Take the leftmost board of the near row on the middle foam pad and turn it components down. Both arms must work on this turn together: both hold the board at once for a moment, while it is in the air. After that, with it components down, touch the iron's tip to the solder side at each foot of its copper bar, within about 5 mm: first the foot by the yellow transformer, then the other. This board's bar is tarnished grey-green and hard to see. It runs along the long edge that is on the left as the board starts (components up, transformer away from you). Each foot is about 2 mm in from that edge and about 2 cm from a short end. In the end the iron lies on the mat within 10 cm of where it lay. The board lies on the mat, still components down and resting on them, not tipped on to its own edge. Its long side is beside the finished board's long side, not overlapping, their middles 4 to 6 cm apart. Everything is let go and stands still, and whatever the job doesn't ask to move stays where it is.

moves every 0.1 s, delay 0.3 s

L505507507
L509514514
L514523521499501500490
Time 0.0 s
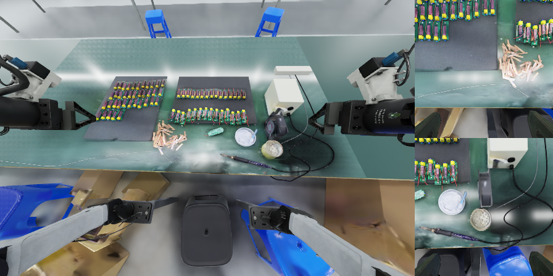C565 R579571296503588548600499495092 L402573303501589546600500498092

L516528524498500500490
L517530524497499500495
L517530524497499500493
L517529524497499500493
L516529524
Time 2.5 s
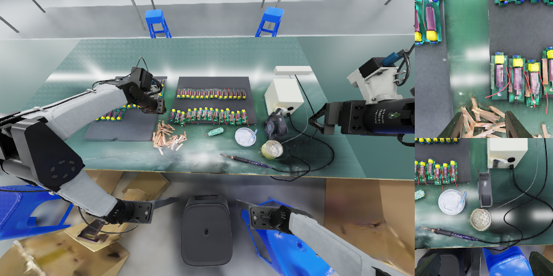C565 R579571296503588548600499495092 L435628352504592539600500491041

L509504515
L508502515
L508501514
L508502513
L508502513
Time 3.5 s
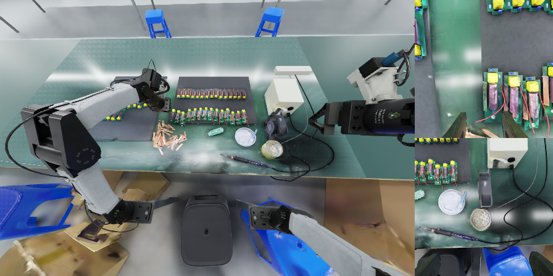C565 R579571296503588548600499495092 L439634358504592539600500491039

L505497507
L505497507
L503498506
L501499504
hold
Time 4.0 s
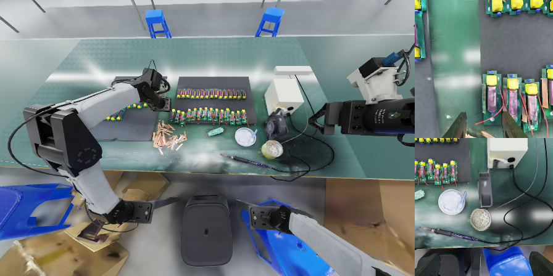C565 R579571296503588548600499495092 L440633360504592540600500491039

hold
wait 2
L503506507496500501493
L506513514492500501493
L507520516489500501490
L508522514489501501493
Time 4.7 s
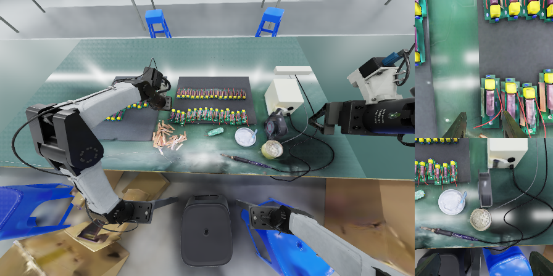C565 R579571296503588548600499495092 L441632362503591540600500491035

L507515510493501500500
L505511505497501499500
L504510500
L503509498
L503512497
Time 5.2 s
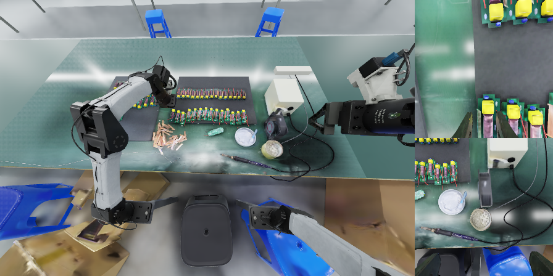C565 R579571296503588548600499495092 L443640368501596529600502491026

L502515495497501499500
L502516494496501499500
L501519492495501499500
L501519492496501499500
L501516492496501499500
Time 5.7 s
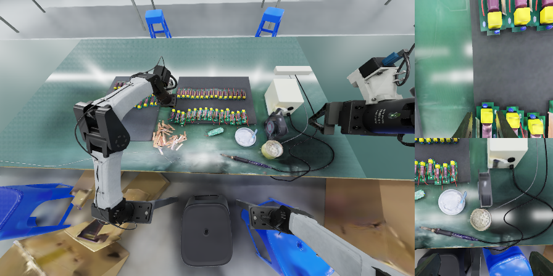C565 R579571296503588548600499495092 L443641370501595531600502491026

L501516490496501499500
L500514490495501499500
L500513489495501499500
L501511489495501499500
L500511489495501499500
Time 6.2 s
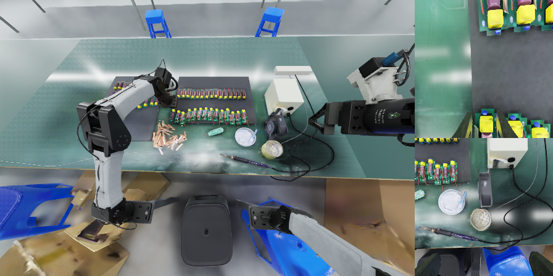C565 R579571296503588548600499495092 L443644370501595532600502491026

L500511490495501499500
L500508492496500500500
L500505494
L500504496
L500503497
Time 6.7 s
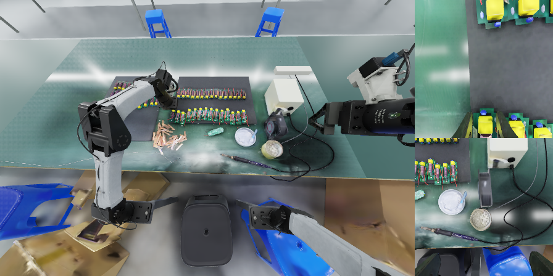C565 R579571296503588548600499495092 L443646369502596529600501491026

L500502498
hold
hold
hold
L500500500500500500495
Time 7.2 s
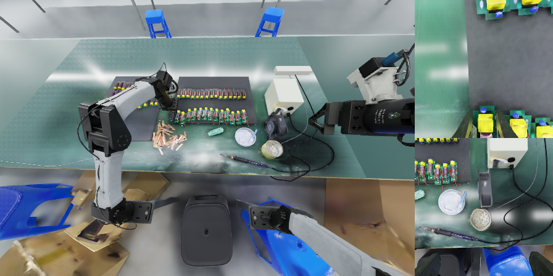C565 R579571296503588548600499495092 L443647368502596528600501491026

L500500500500500500495
L500500500500500500490
L500500500500500500490
L500500500500500500491
L500500500500500500493
L500500500500500500495
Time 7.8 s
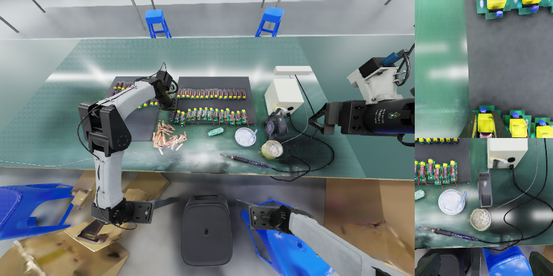C565 R579571296503588548600499495092 L443647368502596528600501491015

L500500500500500500495
R494503502500500503500 L500498500501500500505
R489506504499499506500 L500495500
R479511508499499512495 L500490500502500499500
R469515512499498517495 L500485500503500499500
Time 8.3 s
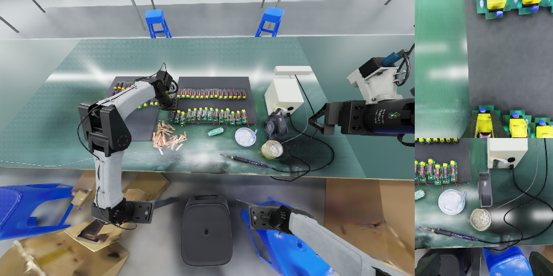C565 R579571296503588548600499495092 L443647368502596528600501491014

R464518514499497520494 L500477500505500499500
R462518514498497522500 L500468501506500498500
R460517513498498522494 L502455502506500497500
R459516513498498523500 L503443503507500496500
R459515512498498523494 L511438503509499488500
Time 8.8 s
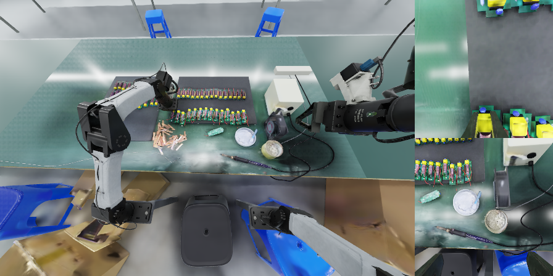C565 R570577300488588546599515497085 L443647367502596527600501491014

R460515512497498524500 L519435506512498480500
R459516511497497524495 L523440502511497475500
R459516510497497524500 L524451497508497473500
R458515509496497524495 L524461493505497472500
R459514509496497524500 L522464491504497472500
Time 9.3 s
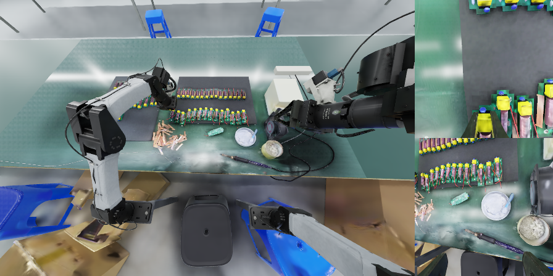C565 R557584306464582545592540500077 L447637364513595529599488492014

R459515508495497524494 L520461491504496471500
R459515507495497524500 L520457492505496471500
R459515506494497523494 L521455492505496471500
R460515506494496523500 L521456491504497471500
R461515505493496523495 L521457490504497471500
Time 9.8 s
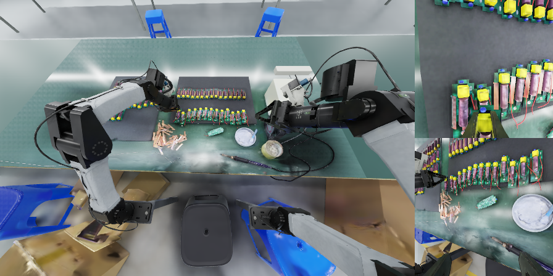C565 R543591313443569544578563503069 L457635359541586530591458496014

R462516504492496524500 L520458489503497470500
R461515503492496524494 L520457488502497471500
R462516502491496523500 L519457488502497471500
R462516501490496523495 L519457488502497471500
R463517501489496522500 L519459486501498471500
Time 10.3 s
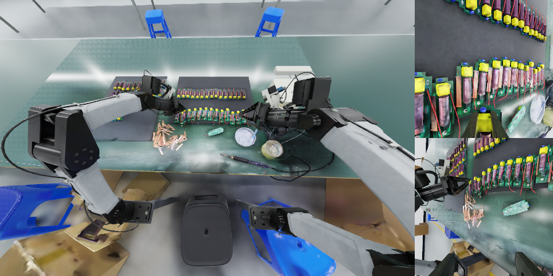C565 R529598319425551542559581506061 L466631355566567534572430499014

R464519501488495522494 L520460484499499471500
R465520501487495522495 L519462483498499472500
R466522501486495521495 L521462482498499472500
R468522499485495519500 L521464482497500474500
R477519497485496514500 L515470486496500481500
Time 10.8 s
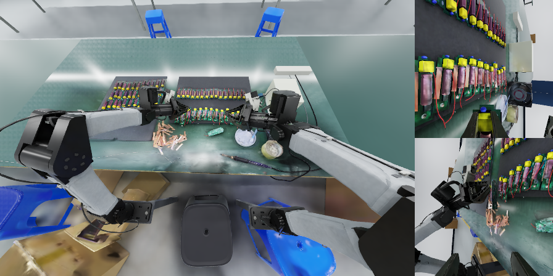C565 R514603325412527538534593511052 L472625352582539541543410499014

R482517497485497511495 L511477489495500484500
R484512500490497510495 L509480492497500486500
R484512500492497510500 L509483493498500487500
R486513499491497508500 L508491494496500489500
R488511499492498506500 L506496495496500491500
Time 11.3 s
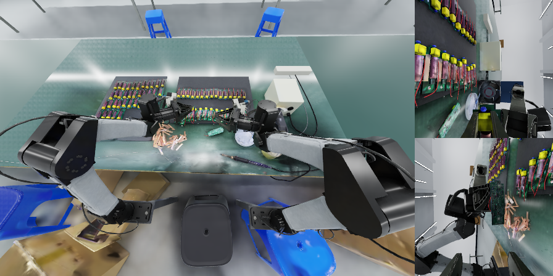C565 R504608327406511533514599506046 L479616348589516542518402499014

R490508499494498505500 L504495496497500493500
R490507500496498505500 L503493497499499493500
R491507502496499505500 L503492498500499494500
R490506503496499504500 L504493499500499494500
R492503504497499503500 L503494500500499495500
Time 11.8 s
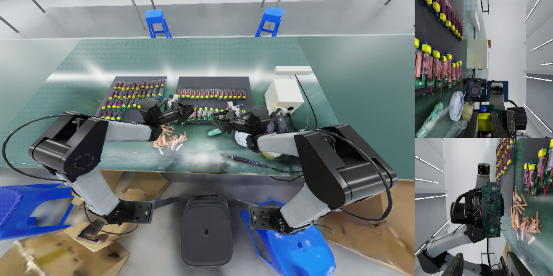C565 R500611327405504531505600501046 L482615345591506542506400502014

R494499504 L501494501500498497500
R496496505 L499495502
R497495504 L498493502502498499500
R497496504503500501500 L499492502503498499500
R497497503 L499492502503498499500
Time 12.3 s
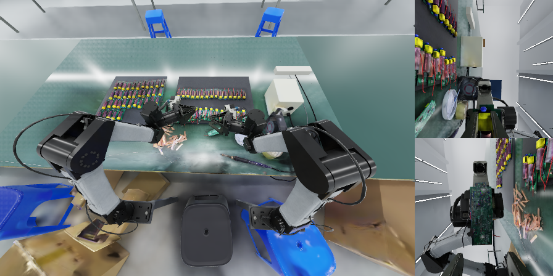C565 R498614327404503529502600496046 L483615344591503541502400504014

R498499502 L499493502503499499500
L499494501
L499495501
L499496501
L500496500
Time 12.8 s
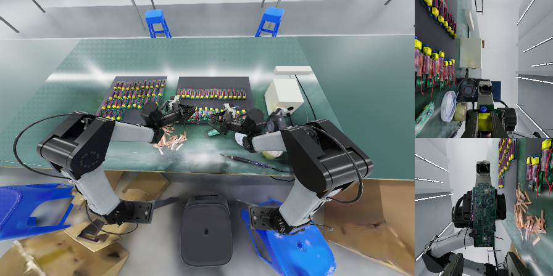C565 R497613327404501529501600498046 L483614345591502542501400503014

L500496500
L499497500
L499497500
L500498500
L500498500
L500498500
L500498500
L500498500
L500498500
L500498500
hold
R492500508500499500500 L500498500
R485499515500498500500
R487500512
R488501511
R488502512499499500500
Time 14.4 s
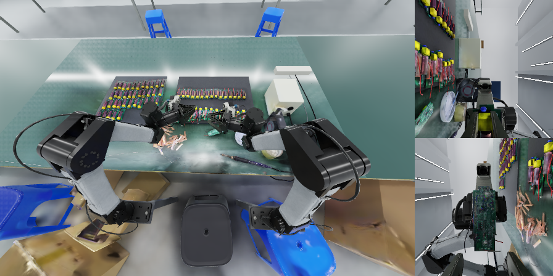C565 R495612330404501528500600499046 L483614345591501542501400502014

R487502513
R491503508
R492503505
R492503504
R491503503
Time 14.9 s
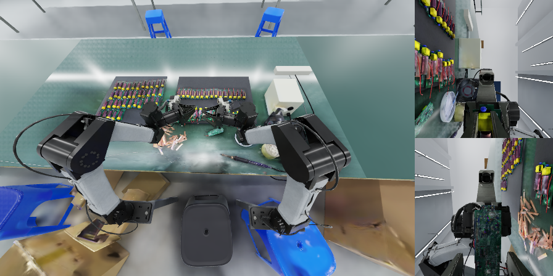C565 R490612335404500527500600501046 L483614345591501542501400502014

R492503503
R495503503
R494503502
R493503502
R494503501
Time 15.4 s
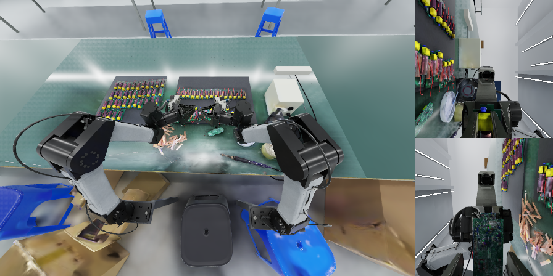C565 R487612336404500526500600501046 L483614345591501542501400502014

R497503501
R500503501
R500503501
R500503501
hold
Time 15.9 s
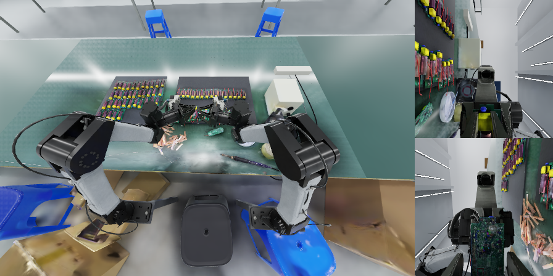C565 R485612336404500527500600500046 L483613345591501542500400502014

hold
hold
hold
hold
R500499500500499500495
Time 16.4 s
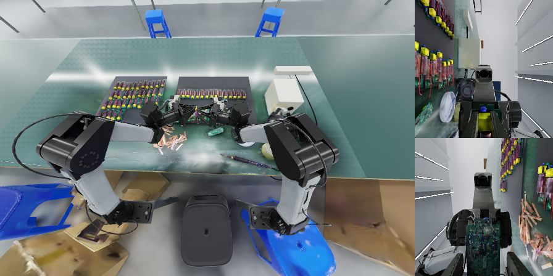C565 R485613337404501527500600499046 L483613345591501542500400502014

R500499500500499500495
R500500499500499500490
R500501499500499500490
R500501499500499500490
R501501499500499500490
R501502498500499500490
R500502498500499500495
